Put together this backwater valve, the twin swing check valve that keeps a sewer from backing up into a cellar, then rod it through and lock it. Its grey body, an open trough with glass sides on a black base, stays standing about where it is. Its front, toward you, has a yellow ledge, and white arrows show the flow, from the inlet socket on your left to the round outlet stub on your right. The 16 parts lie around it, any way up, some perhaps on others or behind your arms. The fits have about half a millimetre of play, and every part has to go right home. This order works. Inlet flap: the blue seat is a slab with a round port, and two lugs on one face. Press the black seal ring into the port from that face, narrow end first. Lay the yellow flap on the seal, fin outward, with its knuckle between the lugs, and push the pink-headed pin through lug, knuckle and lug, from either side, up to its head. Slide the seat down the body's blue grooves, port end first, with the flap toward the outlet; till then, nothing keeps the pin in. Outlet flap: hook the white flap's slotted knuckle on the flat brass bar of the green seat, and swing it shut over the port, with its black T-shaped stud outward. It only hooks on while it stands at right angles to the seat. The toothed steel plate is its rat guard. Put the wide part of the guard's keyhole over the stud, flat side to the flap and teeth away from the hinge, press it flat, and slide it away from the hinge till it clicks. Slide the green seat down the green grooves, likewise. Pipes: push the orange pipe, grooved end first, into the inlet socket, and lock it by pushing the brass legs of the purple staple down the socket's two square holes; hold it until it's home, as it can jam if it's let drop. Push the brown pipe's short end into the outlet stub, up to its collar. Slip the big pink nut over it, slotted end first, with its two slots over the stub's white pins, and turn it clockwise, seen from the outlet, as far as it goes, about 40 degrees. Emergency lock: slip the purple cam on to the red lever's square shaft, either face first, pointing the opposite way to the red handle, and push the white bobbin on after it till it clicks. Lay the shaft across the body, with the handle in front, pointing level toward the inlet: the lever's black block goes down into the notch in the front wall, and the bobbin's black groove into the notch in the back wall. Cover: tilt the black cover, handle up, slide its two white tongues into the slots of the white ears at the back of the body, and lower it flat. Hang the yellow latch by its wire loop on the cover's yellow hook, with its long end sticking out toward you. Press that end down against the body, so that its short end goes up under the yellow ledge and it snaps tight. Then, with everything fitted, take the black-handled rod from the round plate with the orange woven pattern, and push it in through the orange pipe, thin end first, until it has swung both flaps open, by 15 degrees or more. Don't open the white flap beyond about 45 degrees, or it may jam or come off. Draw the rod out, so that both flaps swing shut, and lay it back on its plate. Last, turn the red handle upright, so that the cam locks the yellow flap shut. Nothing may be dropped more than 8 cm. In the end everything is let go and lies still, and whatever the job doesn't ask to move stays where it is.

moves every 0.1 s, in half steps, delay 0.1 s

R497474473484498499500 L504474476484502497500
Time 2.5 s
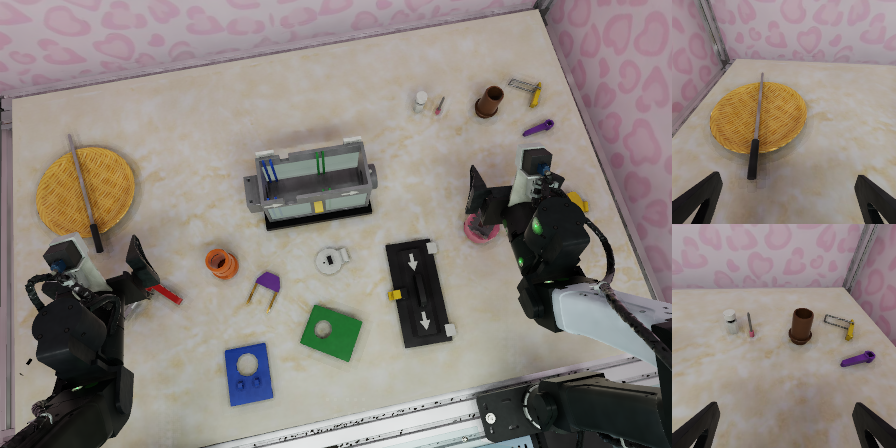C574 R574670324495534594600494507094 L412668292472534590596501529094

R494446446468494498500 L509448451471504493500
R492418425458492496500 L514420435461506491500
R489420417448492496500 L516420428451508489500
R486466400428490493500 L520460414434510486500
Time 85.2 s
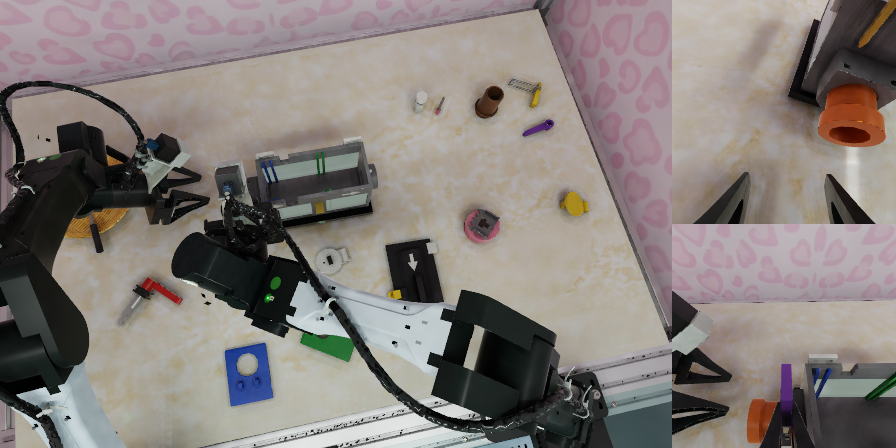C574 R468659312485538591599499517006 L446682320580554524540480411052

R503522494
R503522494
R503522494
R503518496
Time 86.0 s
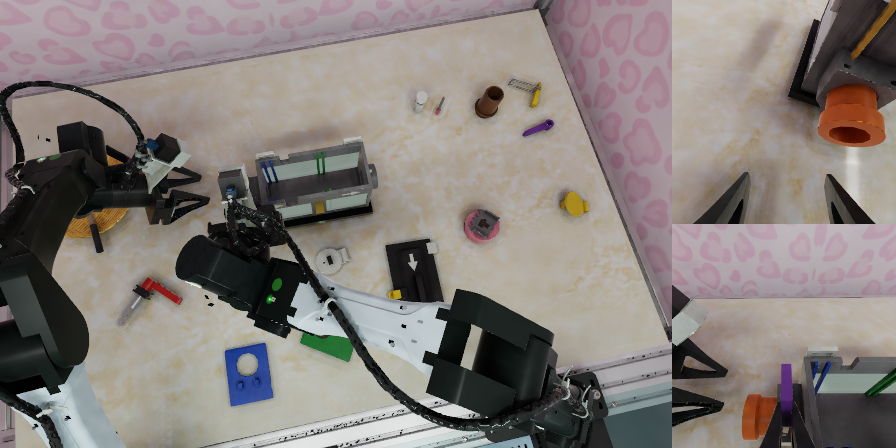C574 R468662312485539591599498517006 L446682320580554524540480411052

hold
hold
R500500502502502502495
R499502504
R499502504
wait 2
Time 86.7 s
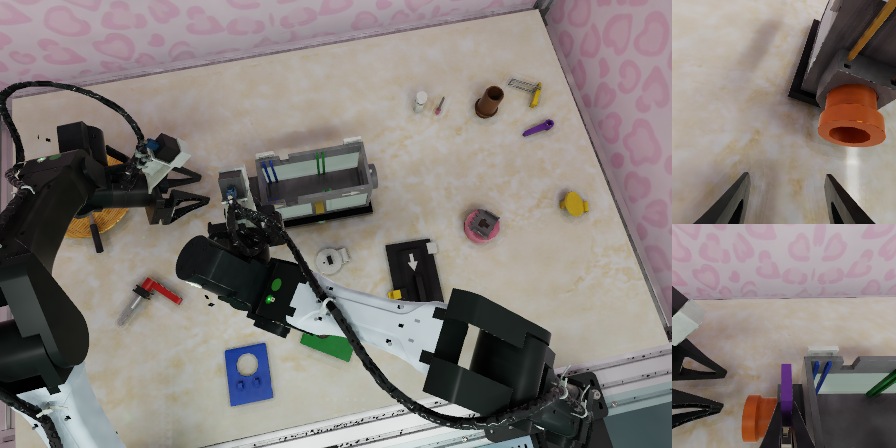C574 R468662312486538591599499516006 L446682320580554524540480411052

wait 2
R498504498500498500496
R497508495498498498495
R497512495
R499516496
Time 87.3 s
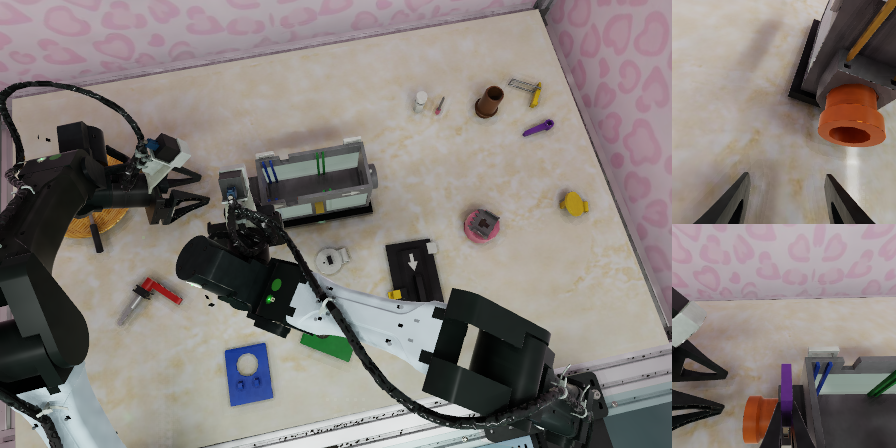C574 R468662312485538592599499516006 L446682320580554524540480411052

R498516498
R498518498497498495496
R499518496
R499516496497498495495
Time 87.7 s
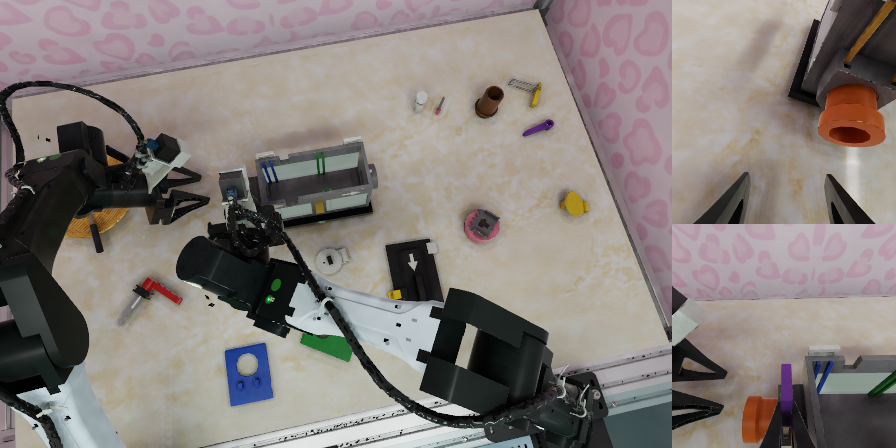C574 R468663312486537592599499516006 L446682320580554524540480411052

R499518496497498495496
R499516496497498495495
R499516496497498495495
R499516496497498493495
R499516496497498493496
R499516496497498493496
R499516496497498495496
R499516496497498495496
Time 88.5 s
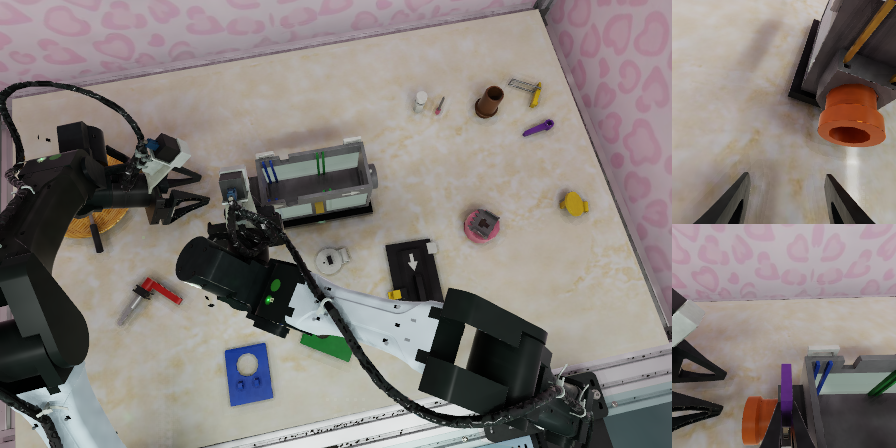C574 R468663312486537592599499515006 L446682320580554524540480411052

R499516496495496495495
R499514496495496495496
R499514496495496495495
R500510498496496497495
R504504501
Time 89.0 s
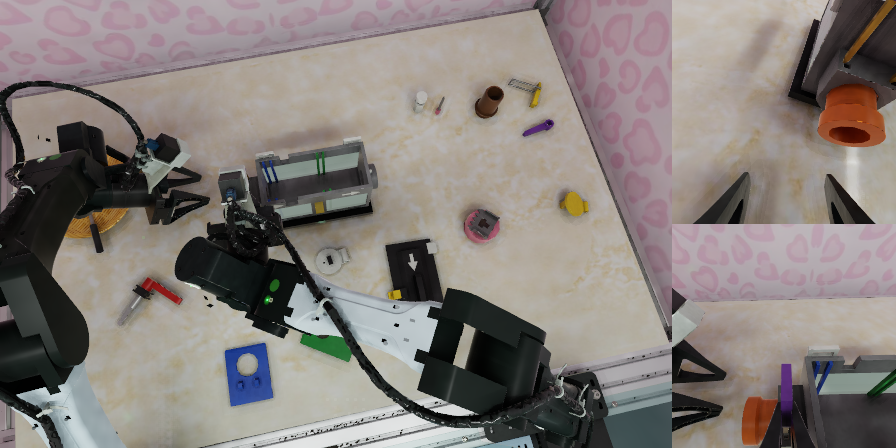C574 R468663312487537592599499515006 L446682320580554524540480411052

R506498499498496500495
R506492499498496502495
R507488497497496504495
R507482497497494506495
R507488497497494504495
R505492497497494504496
R505492497
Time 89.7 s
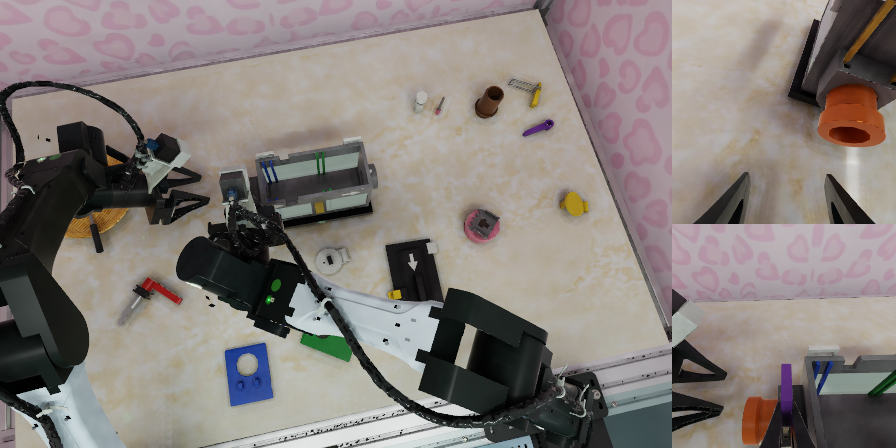C574 R468663312486537592599500515006 L446682320580554524540480411052

R505492497
R505492497
R505492497
R505492497
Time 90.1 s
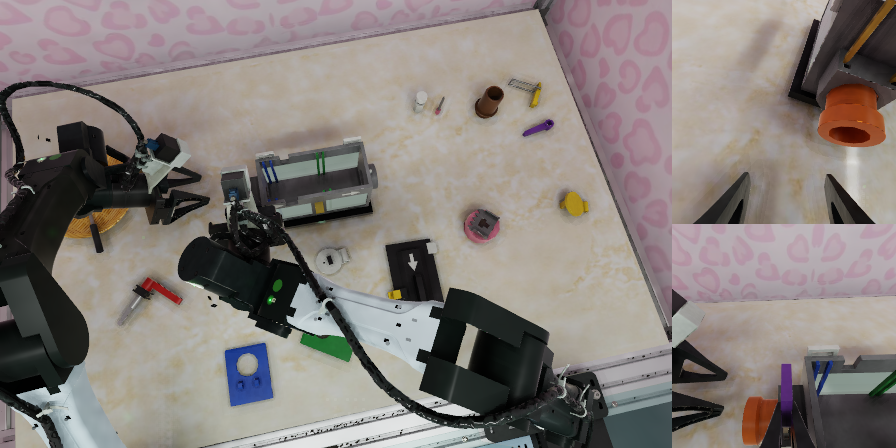C574 R468663312485537592599501516006 L446682320580554524540480411052

R505492497
R504492499
R504490501
R502484502
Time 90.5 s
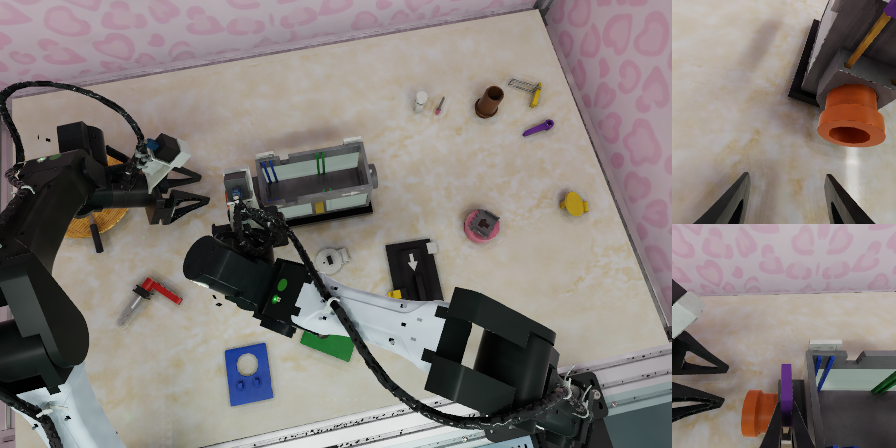C574 R468664312482539590598501519006 L446682320580554524540480411052

R502484502
R502484502
R502484502
R502484502
R500486498502502498495
R497488493
R497490493
R497492493
R495492493
R496494491
R497494495
R500494498
R502494500
R504496501
R501496496
R497496493502500498496
R495498493
R494498491
R497498495
R500498498503502496495
R502500500
R502500502
R498500498
R495502495
R497502495
R495502495
R497506495
R495508495501502496496
R495508495
R495508495
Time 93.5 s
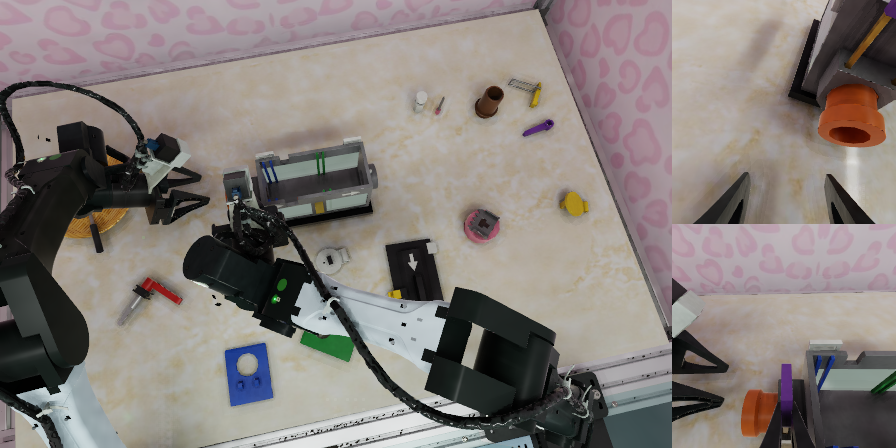C574 R468664312482540590598501519006 L446682320580554524540480411052

R495508495
R495508495
R496508497
R496508497
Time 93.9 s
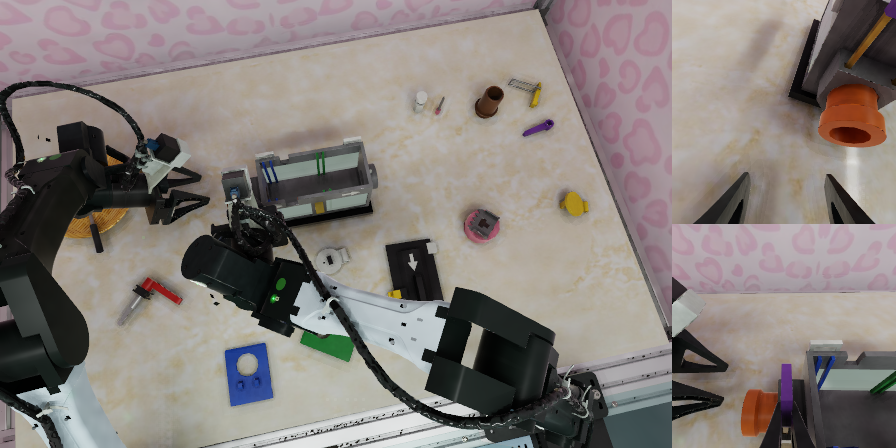C574 R468664312483540590598499519006 L446682320580554524540480411052

R496508497
R496508497
R496508497
R496508497
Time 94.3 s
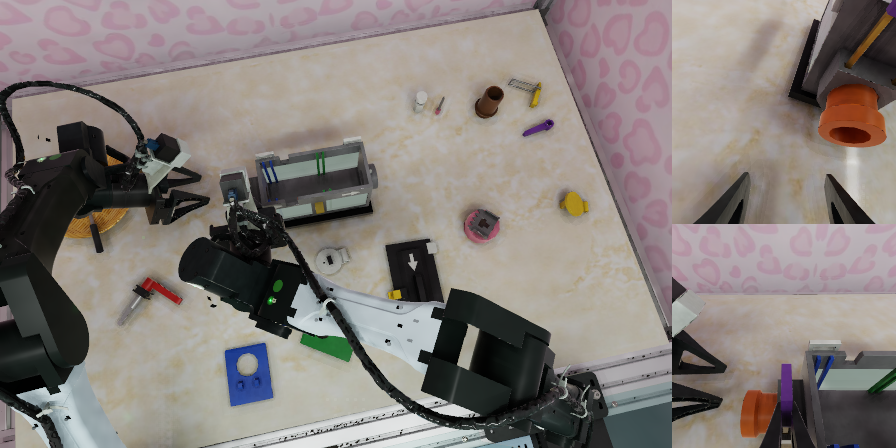C574 R468664312485539591598498517006 L446682320580554524540480411052

R498508498
R498506498
R496506497
R498506500
R498506500
R498506500
R498504498
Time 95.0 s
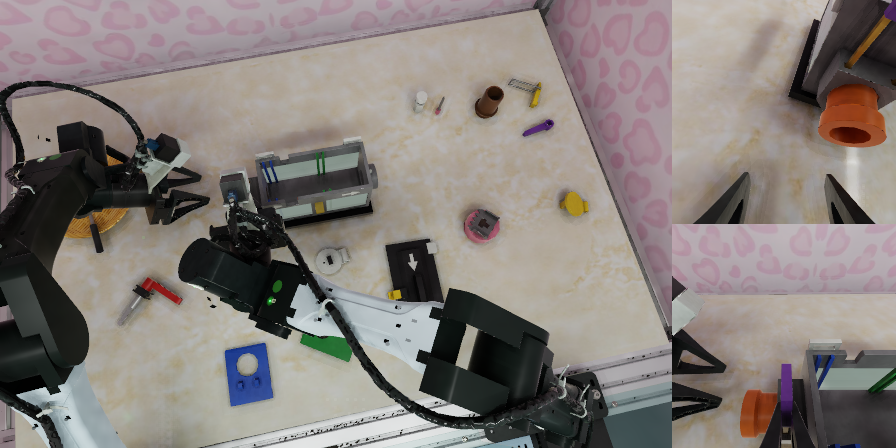C574 R468665312485539591599498517006 L446682320580554524540480411052

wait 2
R498508498
R500514498500500500495
R500520498
R500526498
R502526500
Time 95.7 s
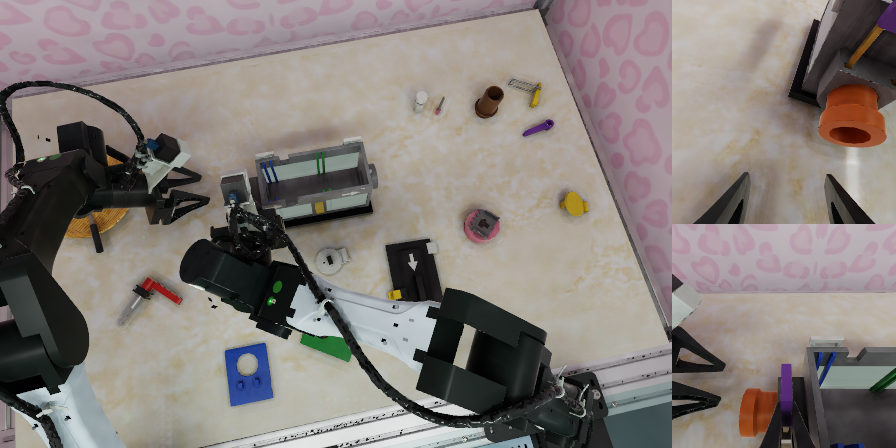C574 R468666312485539591599498517006 L446682320580554524540480411052

R504526503
R504520503
R504520503498502498495
R502520502
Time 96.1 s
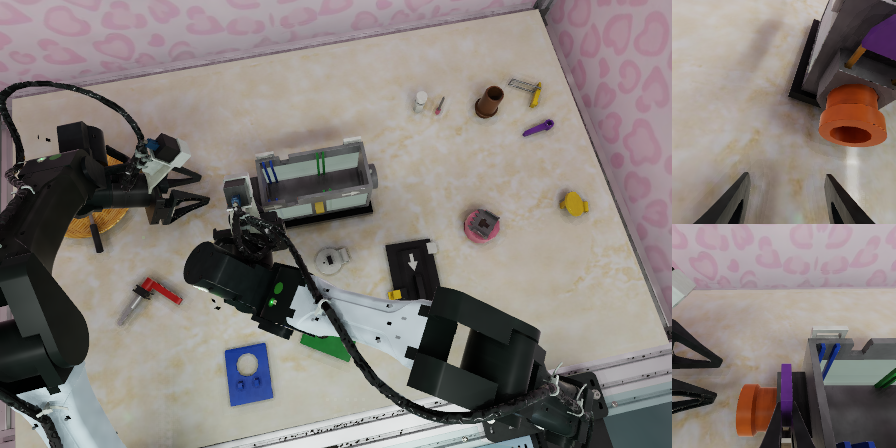C574 R468669312485539591599499517006 L446682320580554524540480411052

R502518502
R504518503
R504518503
R504516503
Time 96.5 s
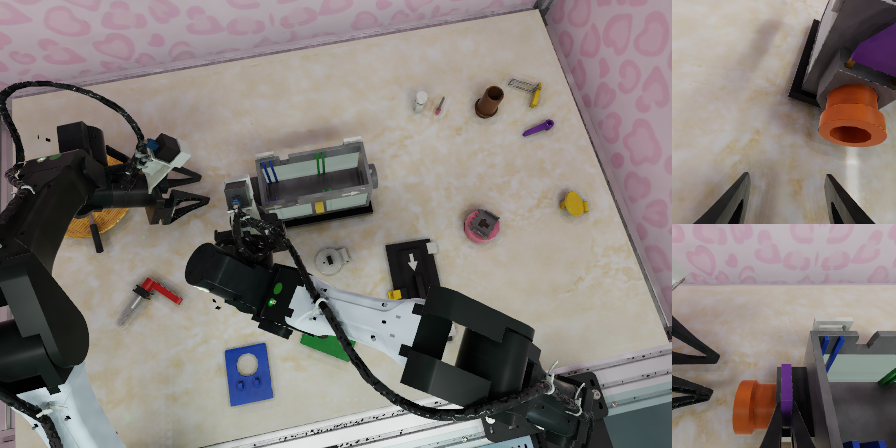C574 R468672312485539591599498517006 L446682320580554524540480411052

R504512503
R504508503
R504506503
R504506503
R504506503
R504504503
R504506503
R504504503
R504504503
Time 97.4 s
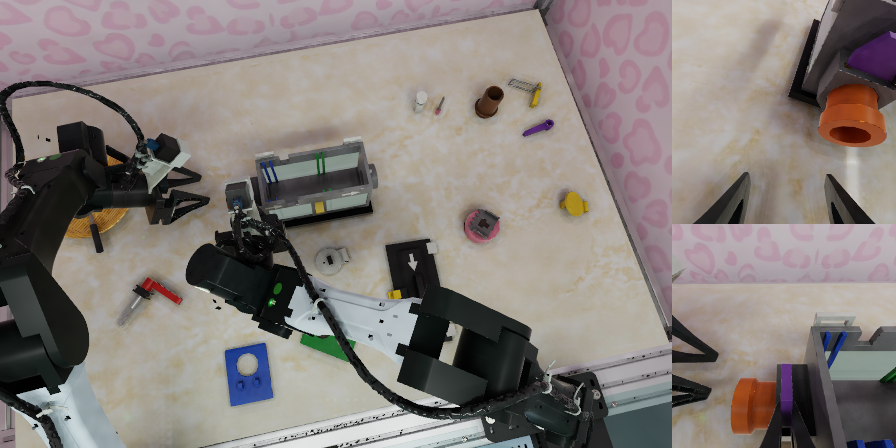C574 R468673312485539591599498517006 L446682320580554524540480411052

R504504503
R502504502
R502504502
R502504502
R500502500500500500514
R497500495500498500507
R496500497500498500505
hold
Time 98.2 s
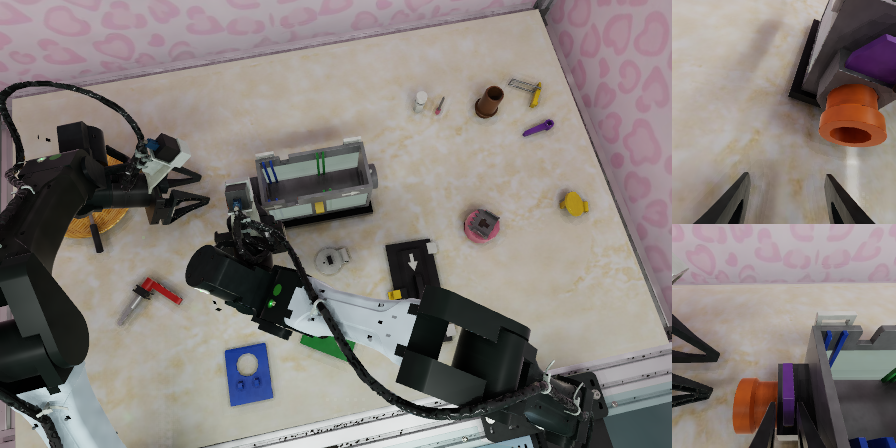C574 R468673311485539591599498516014 L446682320580554524540480411052

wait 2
R499498492
R501494486
R503488472
R505486462
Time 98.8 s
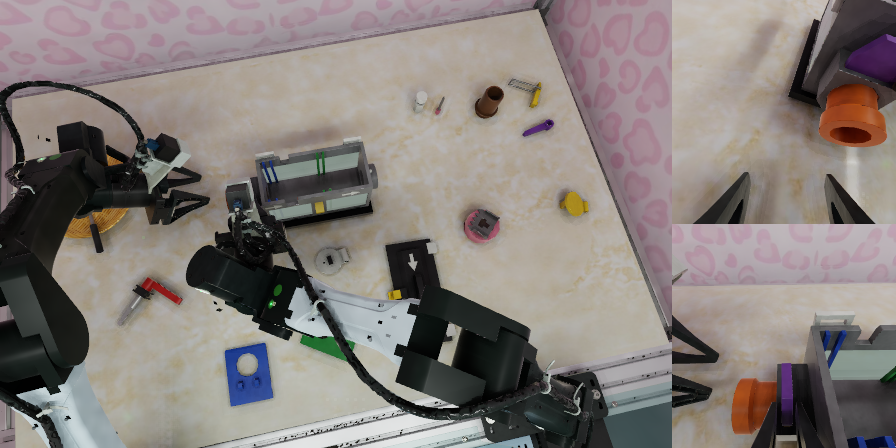C574 R468673311486538591599499516013 L446682320580555524540480411052

R506482454
R505482464
R506478469
R503454484501500508500
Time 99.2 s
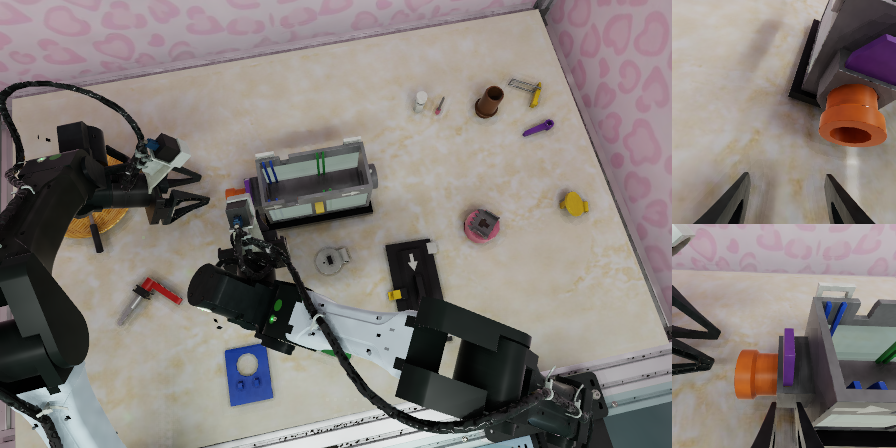C574 R469677305486541590598493519013 L446682320580555524540480411052

R498436491505504515500
R494426489507504518500
R490416488509504520500
R490410488508504522500
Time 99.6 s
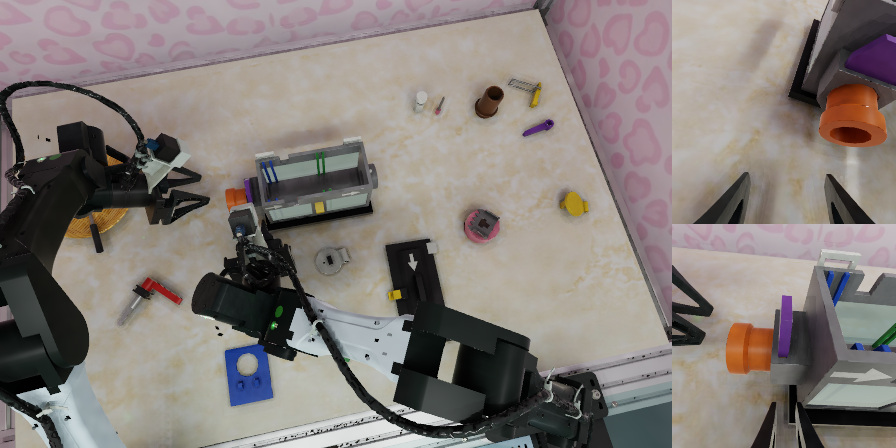C574 R471680302487545588597489520013 L446682320580555524540480411052

R493408495510506522500
R491406502512506523500
R493406507512506523500
R493408507512506523500
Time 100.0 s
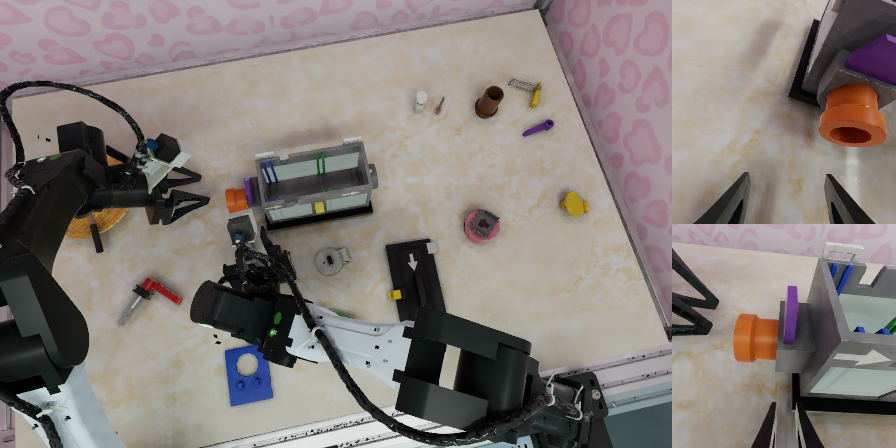C574 R471680300487546588597489520013 L446682320580555524540480411052

R492408509512508523500
R490406508512508523500
R490412508512506521500
R493430507509506516500
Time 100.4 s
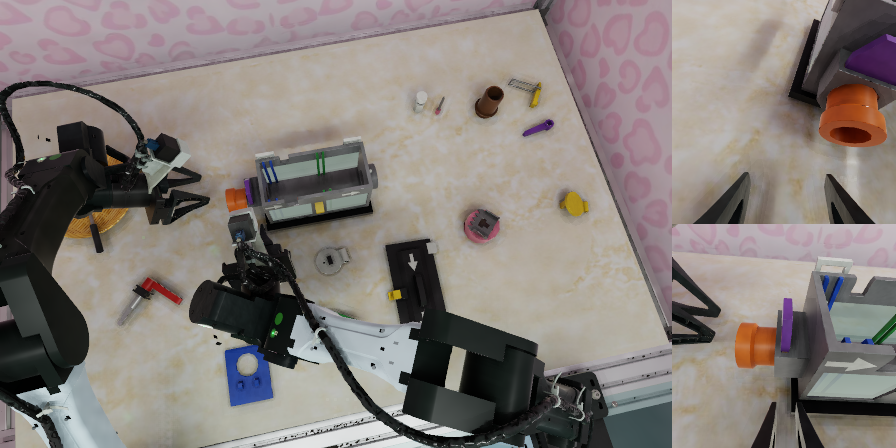C574 R471676300486544589598492519013 L446682320580555524540480411052

R493456507506504511500
R493480505503502507500
R496498501
hold
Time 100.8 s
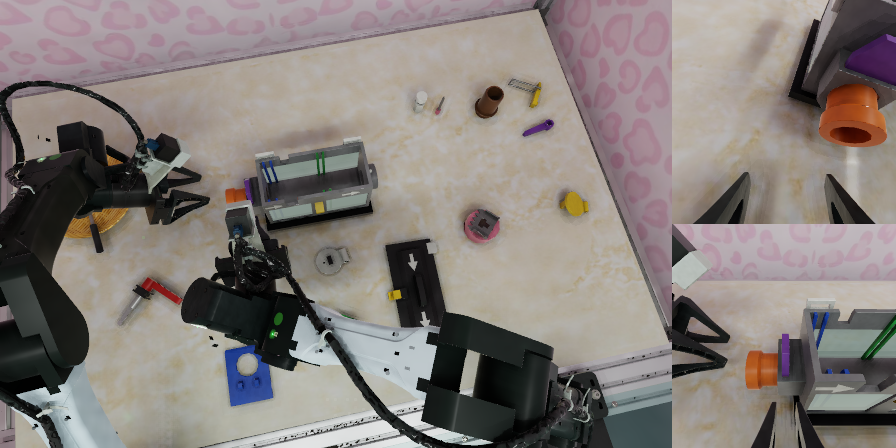C574 R470669301486540591599497517013 L446682320580555524540480411052

R498502502
hold
R498502502
R498504500
hold
R498504500
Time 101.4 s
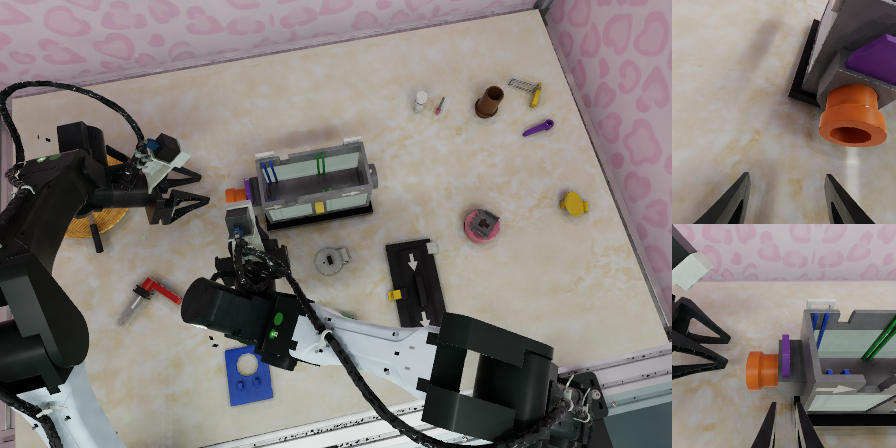C574 R470668301485539591599498517013 L446682320580555524540480411052

R498504500
R498504500
R500504500
R500506500
R500506500
R529502495498504500540
R559498491498510500540
R588496488496516499521
R575488492498516500500
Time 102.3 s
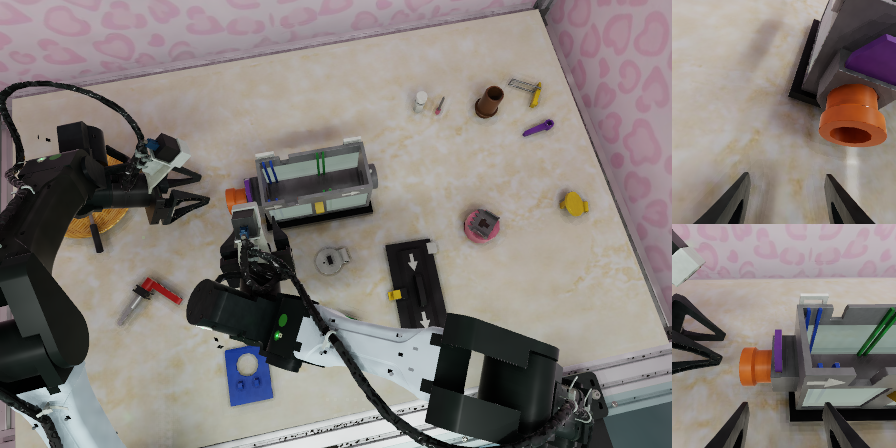C574 R473669300487541590599498515052 L446682320580555524540480411052

R581484493500518500500
R593490491498520498500
R614498487497522493500
R589496490499518494500
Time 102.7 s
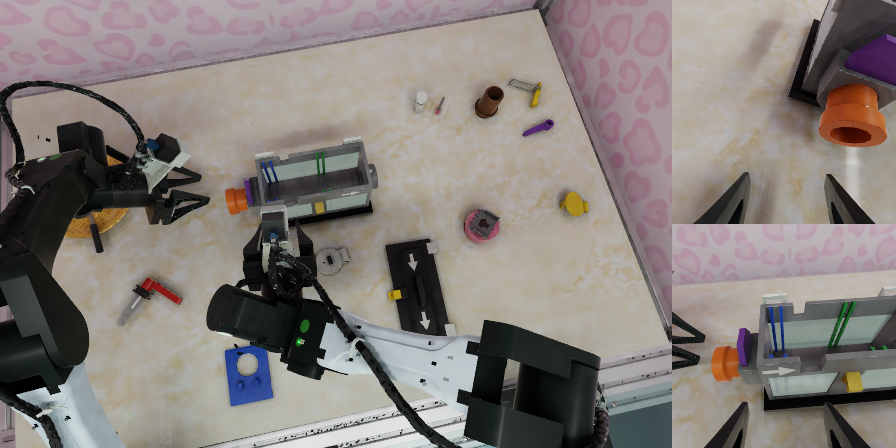C574 R483667298491542590600501509053 L446682320580555524540480411052

R589494490499520494500
R596498489499520494500
R617500485498524491500
R594500489498518489500
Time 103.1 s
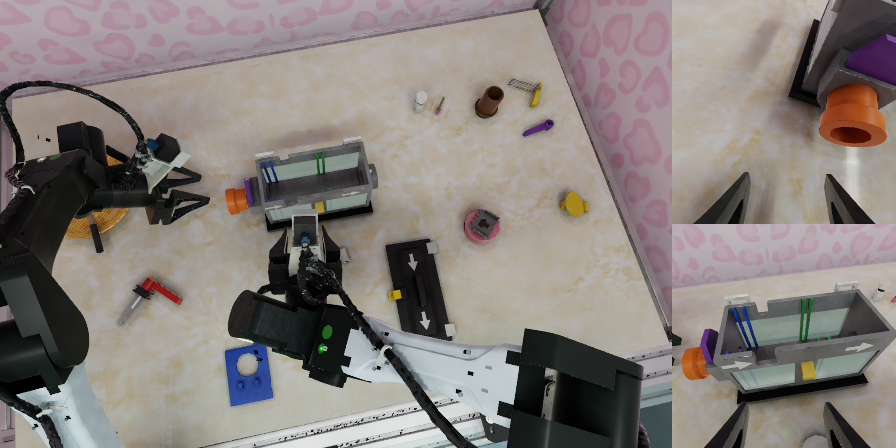C574 R492665296496543590600503503053 L446682320580555524540480411052

R595496491499520492500
R603500491498522489500
R622502488496524487500
R599500492498520487500
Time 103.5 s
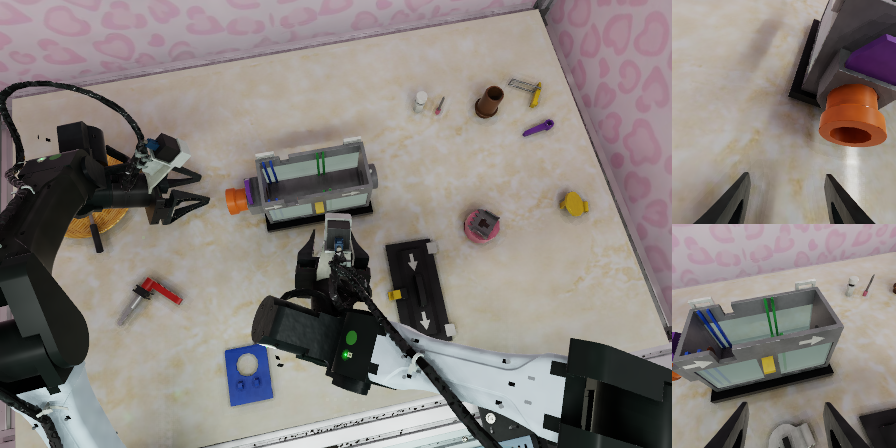C574 R504663293503545589600504495053 L446682320580555524540480411052

R602502499500520488500
R607508506498522487500
R624510509497526485500
R597504506498520487500
